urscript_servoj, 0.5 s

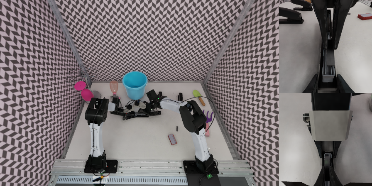R joints 35 126 89 -22 -36 -44, 363 72 62, 0 72 -70, 100 -1 -1, 9. L joints -5 127 66 -14 67 75, 365 112 13, 0 -93 -38, -100 0 2, 31. Camera -120 53 885, 64 2 -77, 1 -100 -2
servoj([0.6135, 2.1906, 1.5487, -0.3848, -0.6231, -0.7710]) # right
rq_move(230) # right
servoj([-0.0930, 2.2246, 1.1510, -0.2496, 1.1682, 1.3042]) # left
rq_move(169) # left

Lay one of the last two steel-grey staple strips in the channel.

servoj([0.6120, 2.2001, 1.5514, -0.3755, -0.6288, -0.7730]) # right
rq_move(245) # right
rq_move(203) # left
